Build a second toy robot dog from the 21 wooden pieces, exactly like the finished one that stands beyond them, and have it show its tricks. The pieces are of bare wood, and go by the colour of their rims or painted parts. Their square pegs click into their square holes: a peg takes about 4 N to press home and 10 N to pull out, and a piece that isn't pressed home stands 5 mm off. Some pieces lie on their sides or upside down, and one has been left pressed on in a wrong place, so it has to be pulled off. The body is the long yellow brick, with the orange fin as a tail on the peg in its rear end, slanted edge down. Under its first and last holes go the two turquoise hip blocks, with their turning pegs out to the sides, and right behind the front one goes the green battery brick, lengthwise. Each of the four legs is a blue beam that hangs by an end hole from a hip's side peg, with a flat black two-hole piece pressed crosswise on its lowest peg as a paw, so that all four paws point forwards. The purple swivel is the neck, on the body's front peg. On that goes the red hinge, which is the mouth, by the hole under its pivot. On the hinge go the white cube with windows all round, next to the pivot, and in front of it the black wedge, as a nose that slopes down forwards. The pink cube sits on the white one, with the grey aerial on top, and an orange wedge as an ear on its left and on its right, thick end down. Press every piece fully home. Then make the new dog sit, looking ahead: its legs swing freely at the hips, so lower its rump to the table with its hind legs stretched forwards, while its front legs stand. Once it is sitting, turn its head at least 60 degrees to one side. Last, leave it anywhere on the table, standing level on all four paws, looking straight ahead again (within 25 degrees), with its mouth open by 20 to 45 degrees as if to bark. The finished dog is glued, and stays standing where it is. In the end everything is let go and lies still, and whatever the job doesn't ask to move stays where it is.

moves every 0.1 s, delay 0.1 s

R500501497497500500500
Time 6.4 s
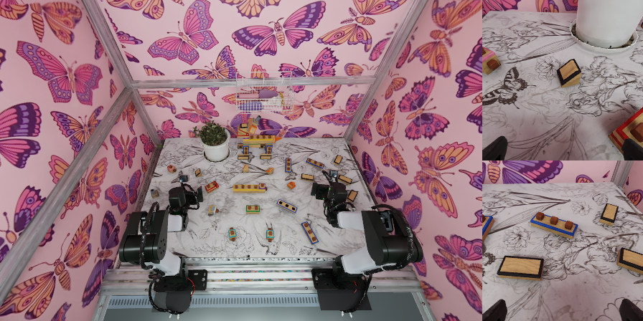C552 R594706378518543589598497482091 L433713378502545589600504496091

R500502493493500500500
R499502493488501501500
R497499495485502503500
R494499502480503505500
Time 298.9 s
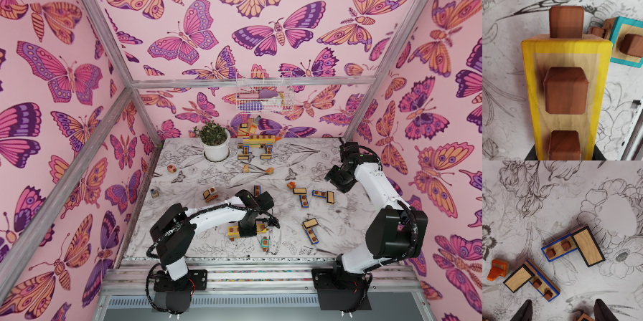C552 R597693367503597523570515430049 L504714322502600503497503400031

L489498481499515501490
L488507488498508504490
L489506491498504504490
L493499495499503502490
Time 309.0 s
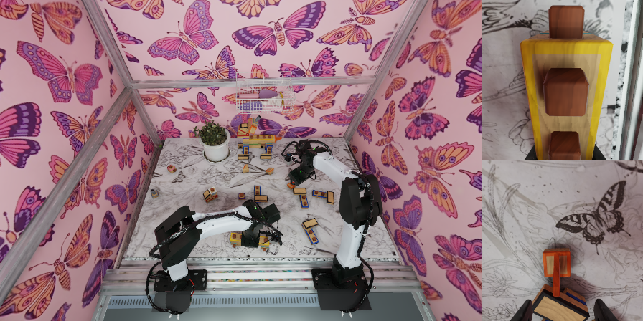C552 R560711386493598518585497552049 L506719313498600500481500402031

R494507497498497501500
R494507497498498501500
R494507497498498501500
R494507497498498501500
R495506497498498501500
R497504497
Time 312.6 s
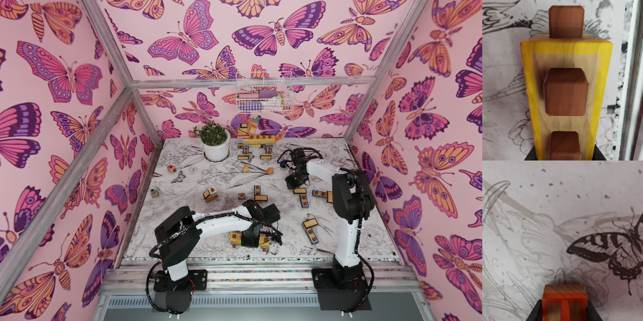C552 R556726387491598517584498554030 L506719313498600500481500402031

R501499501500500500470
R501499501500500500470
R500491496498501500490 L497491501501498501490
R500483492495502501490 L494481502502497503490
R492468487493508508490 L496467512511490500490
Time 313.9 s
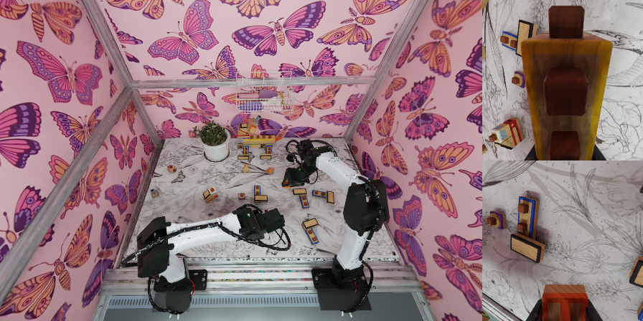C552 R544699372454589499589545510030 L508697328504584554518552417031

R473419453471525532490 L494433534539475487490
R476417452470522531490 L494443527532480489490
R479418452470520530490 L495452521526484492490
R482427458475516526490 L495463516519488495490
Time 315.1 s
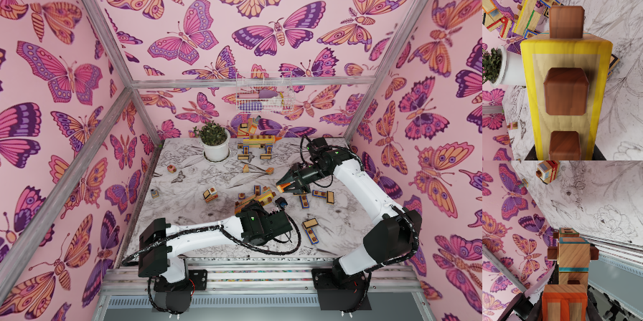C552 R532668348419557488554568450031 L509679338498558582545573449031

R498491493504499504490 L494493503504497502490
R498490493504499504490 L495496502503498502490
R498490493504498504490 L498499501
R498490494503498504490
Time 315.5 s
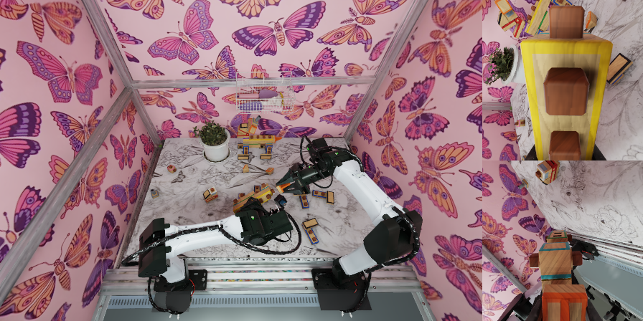C552 R532668348418556488554568451031 L508676339495554584546576454031

R498493497502499503490
R499497499 L501502500
L501502500
hold
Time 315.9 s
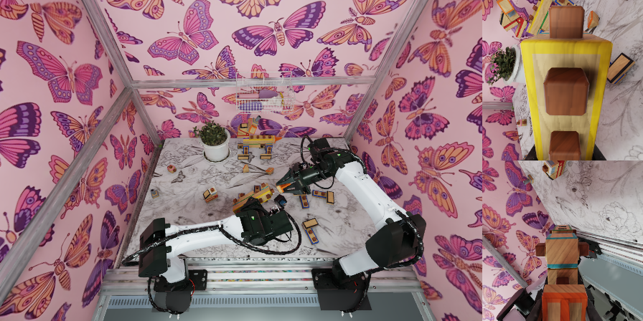C552 R531665347417554489552571452031 L508676339494553585546577455031

hold
hold
R496502499501499500490
R493504498502499500490
R492504498
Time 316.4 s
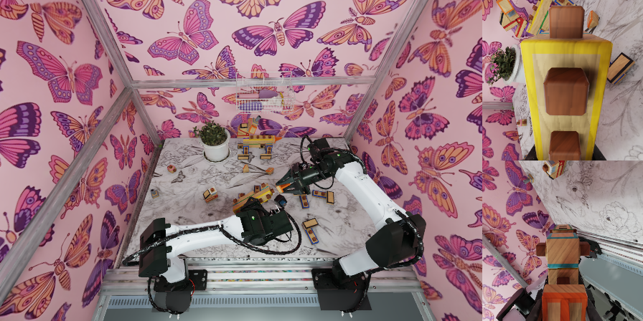C552 R531666347417554488552571453031 L508676339494553585546577455031

R493503500502500500490
R497501503
R499501504
R500501503
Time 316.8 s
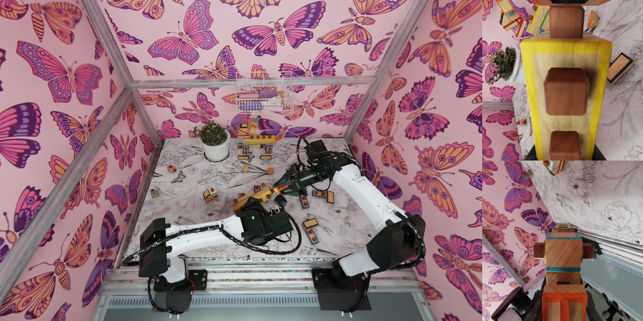C552 R529666346416553488553573455031 L508676339494553585546577455031

R501501502
R501501502
R501501502
R501501502
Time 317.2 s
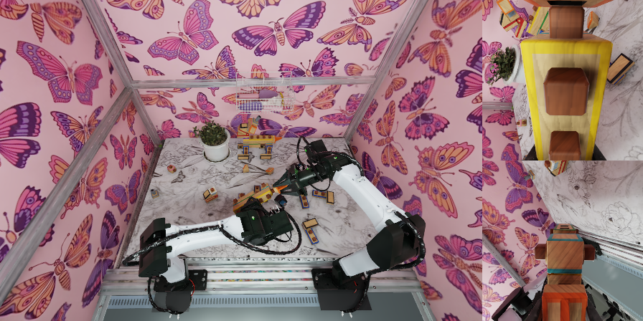C552 R528666346416553488552573455031 L508676339494553585546577455031

R501501502
R501501501
hold
R504499502
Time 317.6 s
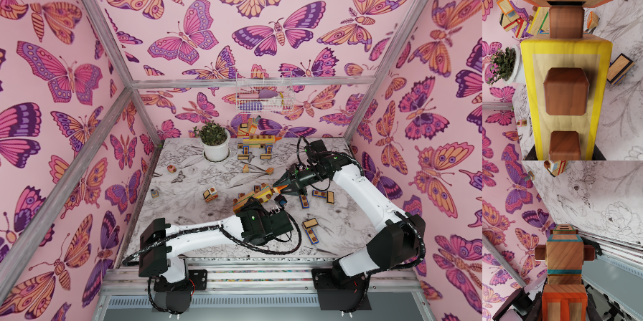C552 R529666346416553488552572455031 L508676339494553585546577455031

R506496502500500500490
R506496502
R504496501
R502496501
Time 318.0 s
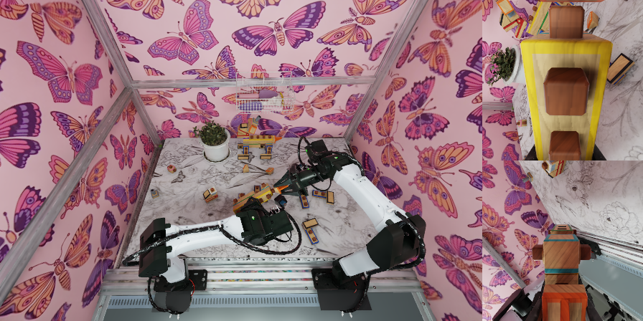C552 R529667346417554488553571454031 L508676339494553585546577455031

R501496501
R501496501
R501496501
R501496502
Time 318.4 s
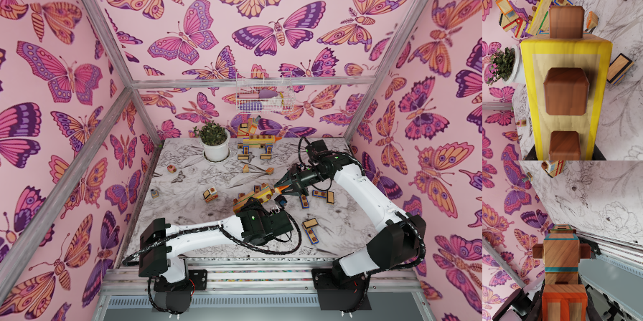C552 R530666346417554488553572454031 L508676339494553584546577455031

R500497501
hold
hold
hold
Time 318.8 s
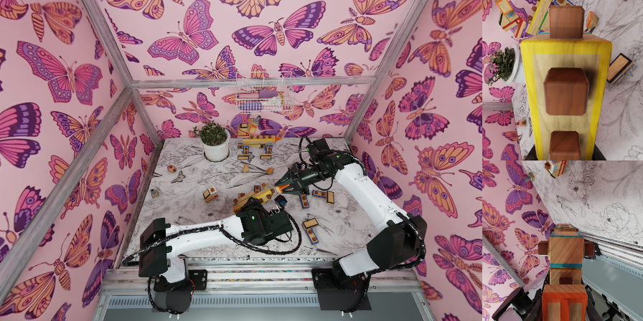C552 R530665346417554489553572456031 L508676339494553584546577455031

R499501501
hold
hold
hold
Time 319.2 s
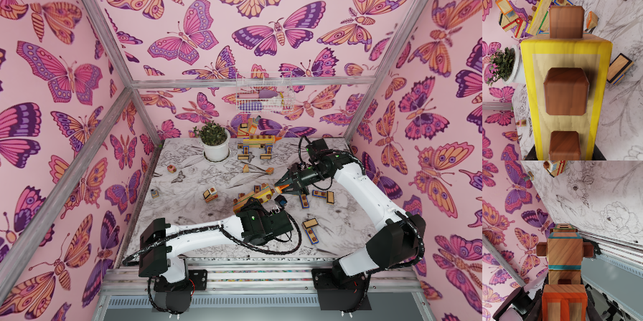C552 R530666346416554488553572455031 L508676339494553584546577455031

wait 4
R498503500
R496505500500499500490
R496506500
R497507501
R497506500
R497506499
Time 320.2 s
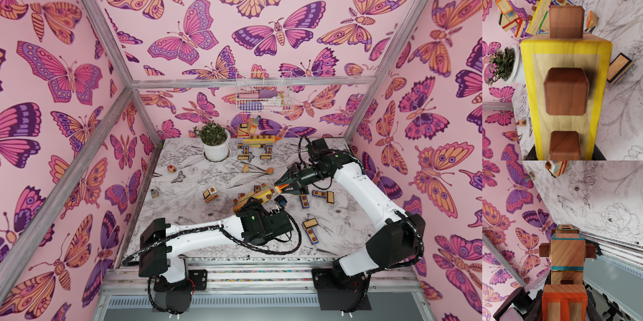C552 R530665347416553488552573455031 L508676339494553584545577455031

R497507499
R497507499
R498507498
R499505499
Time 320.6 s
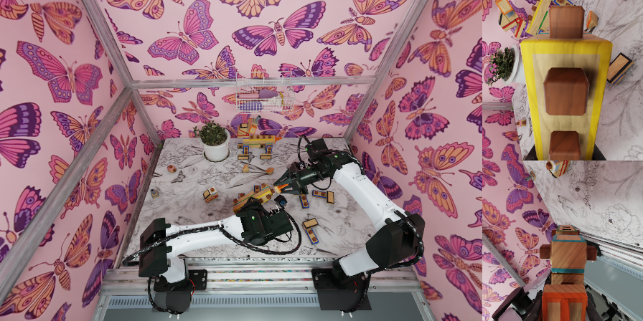C552 R529666347416553488552573456031 L508676339494553584545577455031

R500502500
hold
hold
hold
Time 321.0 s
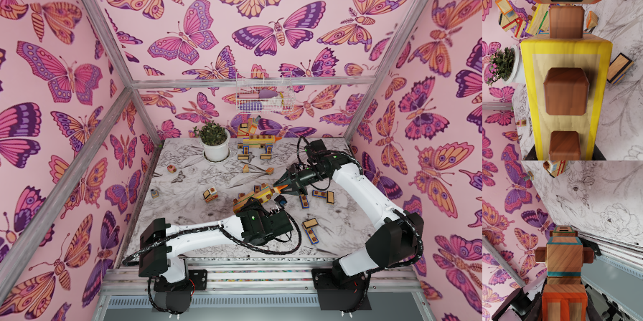C552 R529667347416553488553572455031 L508676339494553584545577455031

hold
R500500499
R500499499
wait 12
R499500498
R497501498500499500490
R495502497500498500490
R494503498
R496503500
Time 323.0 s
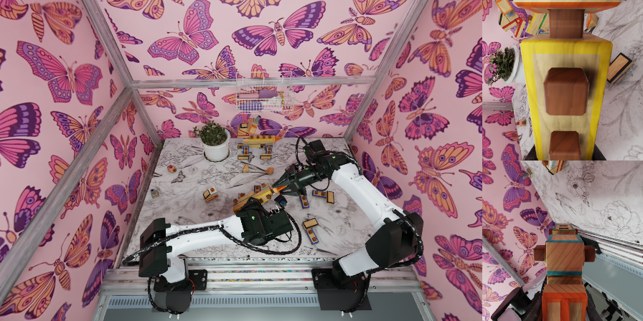C552 R528667346417553486553572455031 L508676339494553584545577455031

R497502500
R498502500
R499502500
R499501500
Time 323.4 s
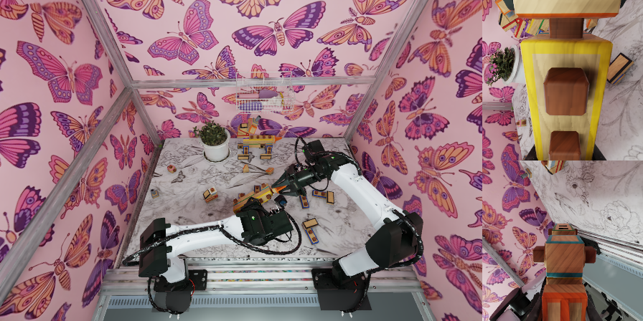C552 R527667346417554486554572456031 L508676339494553584545577455031

R499501501
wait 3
R497502497498499501490 L506495501502500496490
R495504493497498501490 L513491502503500491490
R493505489495497501490 L518486503505500487490
R491506486494496500490 L524480504506500483490
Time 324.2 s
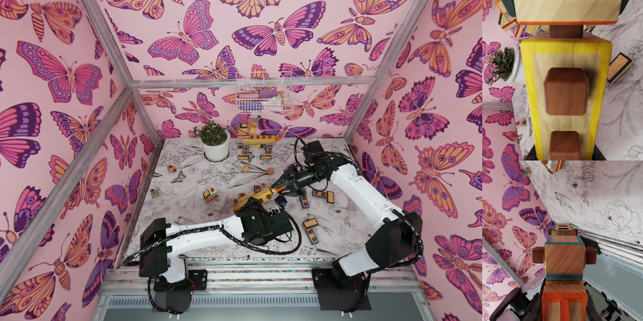C552 R527668345416553486553572456031 L508676339494553584545577454031

R492504487494496500490 L523479504506500483490
R494504488494496500490 L522479504506500484490
R494504488495496500490 L522479504506500484490
R494504488495496500490 L522479504506500484490
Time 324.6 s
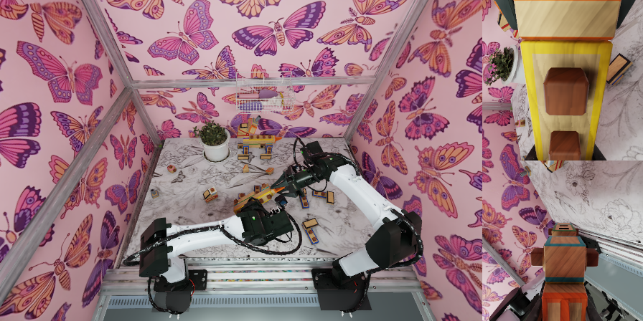C552 R526668345416553485553572455031 L508676339495554584546576454031

R494504488495496500490 L522479504506500484490
R494504488495496500490 L522479504506500484490
R500500496498499500490 L510490502503500493490
R506495504501502500490 L498500500500499501490
R506495503
R506496503
R505495503
R505495503
R505495503
R505495503 L498499501
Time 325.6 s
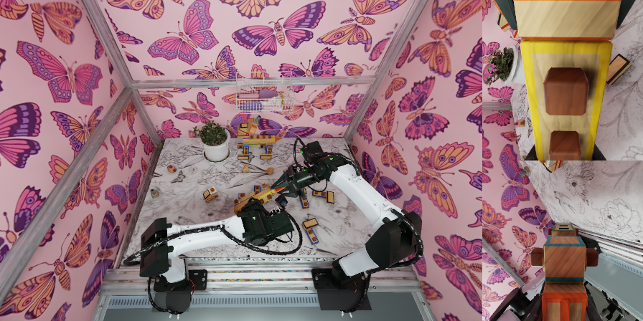C552 R527669345417553485553571455031 L509676339495554584546576454031

R504495502 L498499501
R502495502 L497499501
R502496502 L497500501
R501497502 L497501501
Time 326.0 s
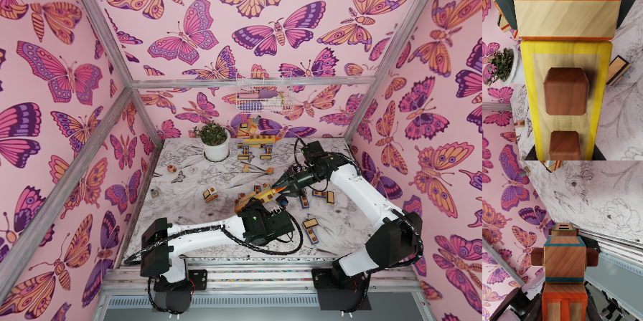C552 R527668345417553485553571455031 L509676339495554584546576455031

R501497502 L496501500
R501497502 L497501500
R501498502 L497501500
R501498502 L497502500
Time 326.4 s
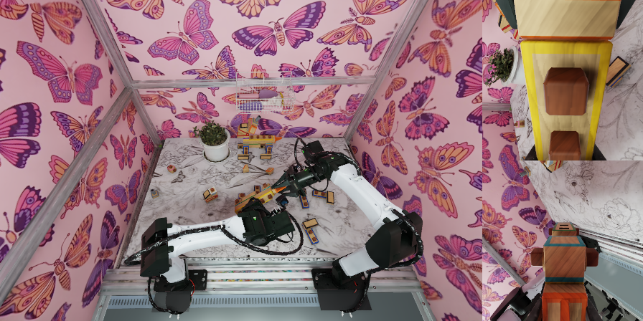C552 R527668345417553485553571455031 L509676339495553584547576455031

R500499502 L497502499
R500499501 L497502499
L497502499
L497502499
L498502499
L498502500
L498502500
R500499501501500500519 L498502500
R501499501501500500519 L498502499
R501499501501500500518 L498502499
R498500498
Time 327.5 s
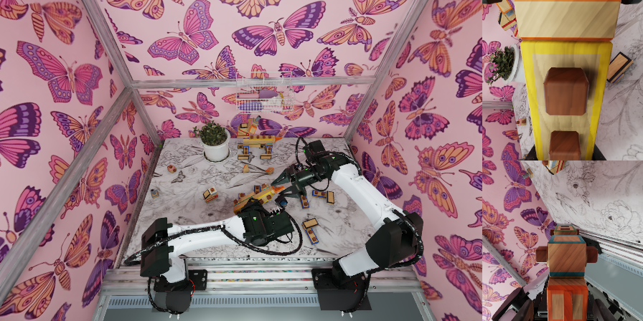C552 R528667346416553487552572455048 L508677339493554584545577455031

R497501497 L504497501
R497502497 L504497501501501497490
R498502497 L504497501501501497490
R506499494499497499500 L504497501
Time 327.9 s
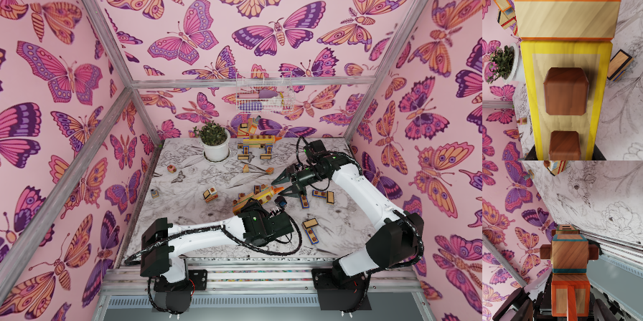C552 R528667346416553487552572455049 L508677339493554584545577455031

R514497491498496498500 L503497500
R525492495502496497500 L501498500
R534491500505496496500 L500498500
R536498509518492492500
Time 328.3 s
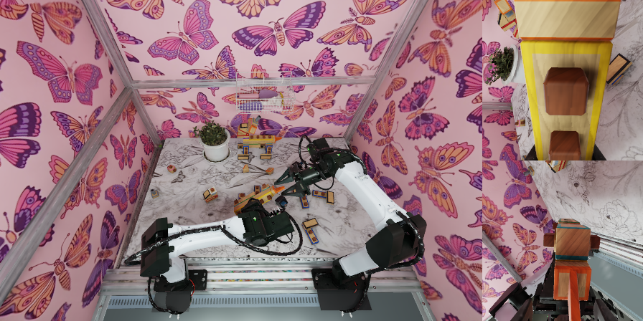C552 R532663346417554488554574460049 L509677339494553585546577455031

R534507516529488487500
R531517519536484483500
R530521521538482480500
R532525523538481477500
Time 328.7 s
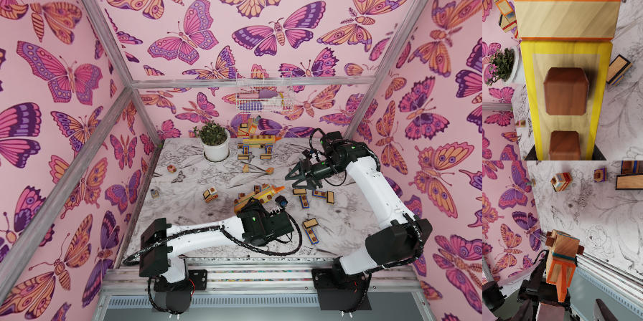C552 R541659351422563498563577489049 L509676339495553585546577455031

R535525526538480475500
R538528530537478473500
R540529532536476471500
R543534534532473468500
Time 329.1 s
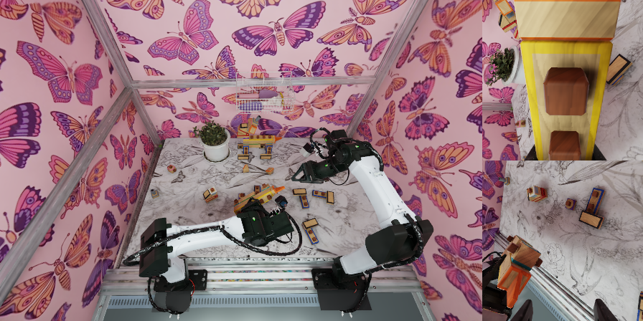C552 R549663357436576511576559529049 L509676339495553585546577455031

R546539535529471466500
R549547536523469464500
R552552534518468463500
R554559530511466463500
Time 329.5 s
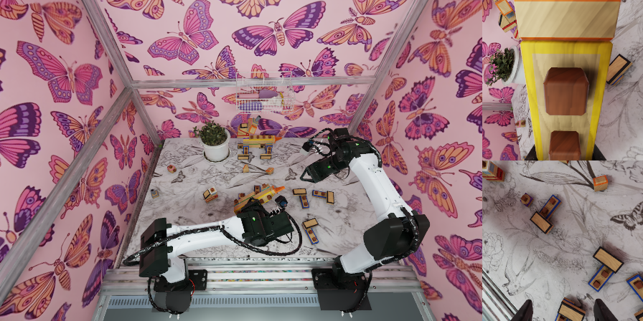C552 R559671366457588521575522562049 L509676339495553585546577455031

R555565526506465462500
R556572518498464464500
R556577511493464465500
R550573504489468471500
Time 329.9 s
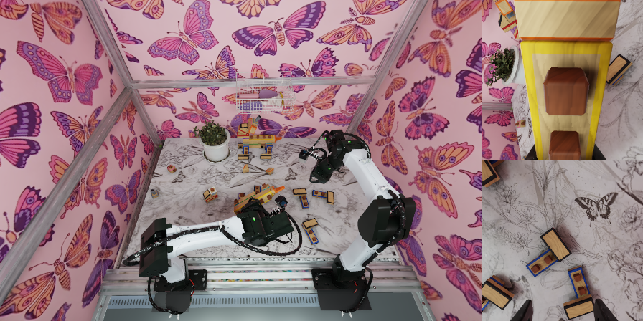C552 R571687374481596519553493585049 L509676339495553585546577455031

R544568499487473476500
R531555496488482484500
R521547494490489489500
R513537490491495494500
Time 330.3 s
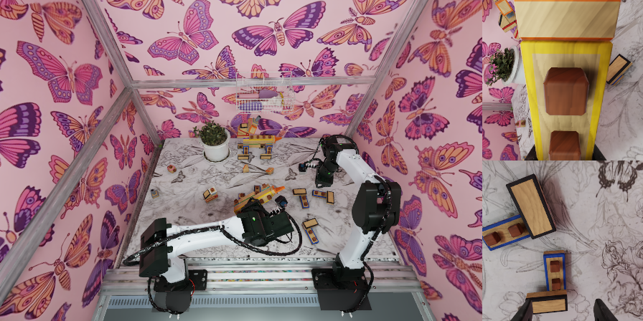C552 R581704377498599511529490595049 L509676339495553585546577455031

R509531487491498496500
R508524487491500497500
R507521487492501498500
R507519487492501498500
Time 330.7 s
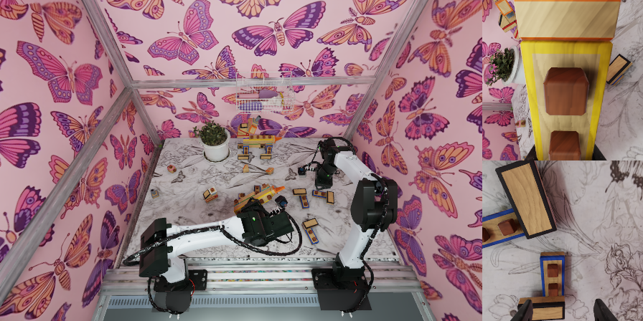C552 R582708377500600510525491596049 L509676339495553585546577455031

R507519486492501498500
R507518486491501498500
R507518486491501498500
R506515487492501498500
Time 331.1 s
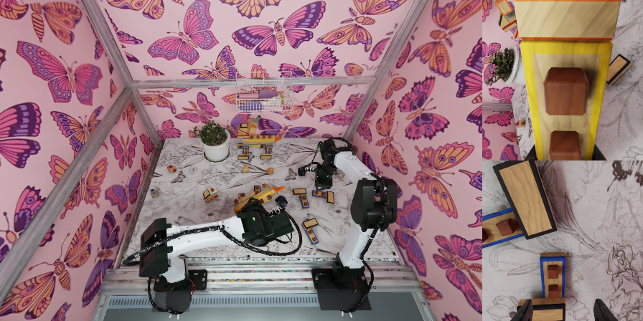C552 R582710376500600508526492596049 L509676339495553585546577455031

R504510489494500498500
R502504492496500499500
R500500496
R500500498
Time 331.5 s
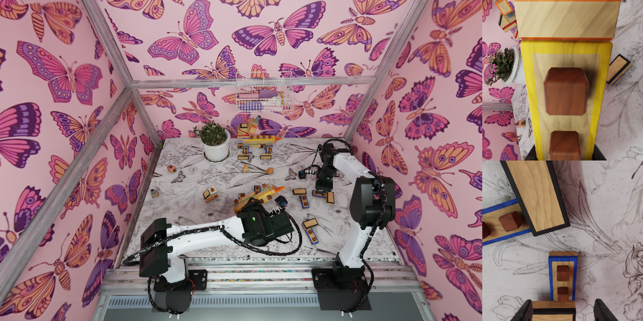C552 R584713374502600503526497597049 L509676339495553585546577455031

hold
hold
hold
hold
